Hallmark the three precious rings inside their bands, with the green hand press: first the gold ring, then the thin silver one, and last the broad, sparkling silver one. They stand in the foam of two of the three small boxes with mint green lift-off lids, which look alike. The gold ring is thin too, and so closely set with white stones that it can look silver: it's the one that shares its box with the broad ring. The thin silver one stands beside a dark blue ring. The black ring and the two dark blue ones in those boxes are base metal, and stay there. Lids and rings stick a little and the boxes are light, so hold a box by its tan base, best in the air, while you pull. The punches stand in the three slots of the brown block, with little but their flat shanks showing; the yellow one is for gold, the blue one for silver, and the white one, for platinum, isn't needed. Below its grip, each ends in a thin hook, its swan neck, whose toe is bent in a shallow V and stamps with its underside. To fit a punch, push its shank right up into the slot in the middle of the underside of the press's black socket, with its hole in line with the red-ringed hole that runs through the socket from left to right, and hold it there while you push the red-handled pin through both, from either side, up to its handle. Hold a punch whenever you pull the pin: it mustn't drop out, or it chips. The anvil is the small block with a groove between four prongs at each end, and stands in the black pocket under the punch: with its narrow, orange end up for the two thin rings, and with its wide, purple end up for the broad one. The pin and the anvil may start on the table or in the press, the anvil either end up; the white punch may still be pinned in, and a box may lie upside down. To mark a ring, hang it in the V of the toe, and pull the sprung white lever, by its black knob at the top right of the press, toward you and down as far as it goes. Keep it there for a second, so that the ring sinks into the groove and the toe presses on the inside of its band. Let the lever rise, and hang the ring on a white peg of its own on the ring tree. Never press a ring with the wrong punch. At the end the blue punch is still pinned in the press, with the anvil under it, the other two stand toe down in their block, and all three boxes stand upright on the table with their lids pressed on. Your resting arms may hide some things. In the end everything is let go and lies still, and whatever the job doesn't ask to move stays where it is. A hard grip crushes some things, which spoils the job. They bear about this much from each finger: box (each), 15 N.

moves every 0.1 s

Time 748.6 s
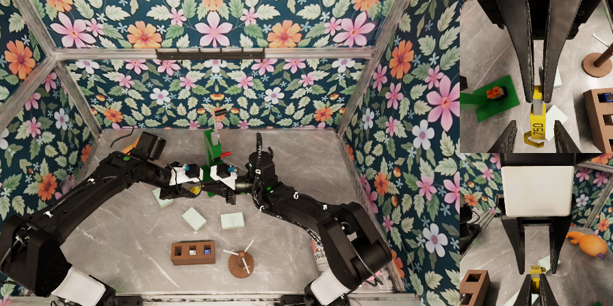C551 R480668348401514504502487599008 L473672351570571508498513401039

R500497500502499502494
R500495500503499502494
R500495500503499502494
R500496500503499502494
R500497500503499502494 L491491497
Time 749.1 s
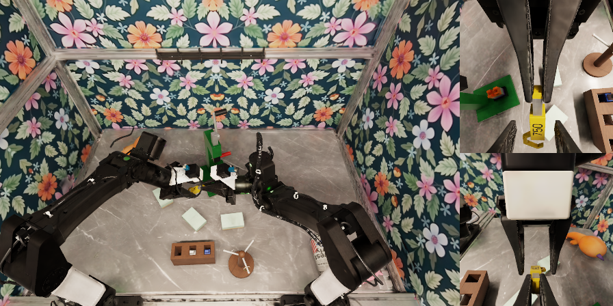C551 R480667348401513504502486599008 L472672351570571508498513401040

R500498499 L482482495
R492512492496502493494 L477476495
R485525484492504485494 L478470494
R480541470487506472494 L484473495500498497500
R479548460485507462494 L489479496499495496500
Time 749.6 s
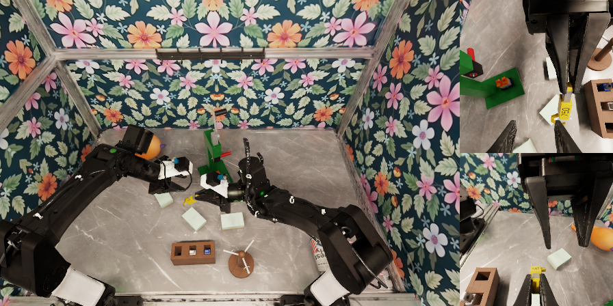C551 R474674340404527502500493600008 L465667353568572511501513401040

R480544456488507457494 L488485503497486494500
R483538456491506455494 L486487511495479493500
R483532455495504457494 L478490518494469491500
R483529455497502459494 L472493523493462490500
R486530462498502465494 L467497523494460490500
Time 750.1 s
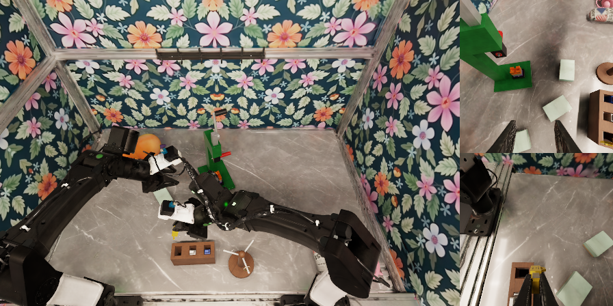C551 R460679319424565497495499600008 L458664357568568527531506405040

R491528469498502471494 L466496523495460490500
R501522486499504480494 L472496519497467491500
R505514497499504487494 L478497515498474493500
R507509504500504492494 L487496511500483495500
R504505504500503494494 L492497507501490497500
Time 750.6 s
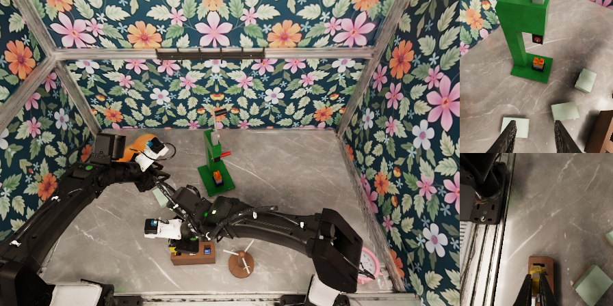C551 R458685312437577496494500600008 L450665362561565544560498420040

R502503504500503496494 L494496504501494498500
R501502503499502496494 L495496502502496499500
R500502503499502497494 L495497501502497499500
R500503501 L496497501502497499500
R501503500 L497497501
